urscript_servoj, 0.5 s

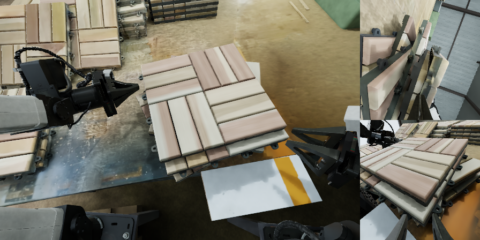R joints -37 69 28 -56 -74 -91, 203 -200 126, 55 79 -27, 80 -59 -12, 33. L joints 14 94 35 19 72 -67, 342 172 119, 46 -87 -19, 32 -4 95, 1. Camera 72 15 453, 46 8 -89, 5 -100 -6
servoj([-0.6426, 1.2055, 0.4826, -0.9807, -1.2942, -1.5875]) # right
rq_move(164) # right
servoj([0.2524, 1.6422, 0.6116, 0.3324, 1.2649, -1.1646]) # left
rq_move(251) # left

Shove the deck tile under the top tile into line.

servoj([-0.6549, 1.2056, 0.4580, -0.9533, -1.2430, -1.5694]) # right
rq_move(163) # right
servoj([0.2540, 1.6713, 0.6100, 0.3156, 1.2675, -1.1663]) # left
rq_move(250) # left
